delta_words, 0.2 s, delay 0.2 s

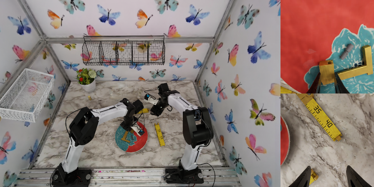R 94 794 501, -35 91 20, 52 2 85, 61. L -64 850 392, 3 100 -6, -64 -2 -76, 24. Camera 884, 0 77 63, 100 0 0

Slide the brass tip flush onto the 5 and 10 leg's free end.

R right 0 open 1 L right 2 up 21 away 6 tipaway 1 tipright 1 close 7
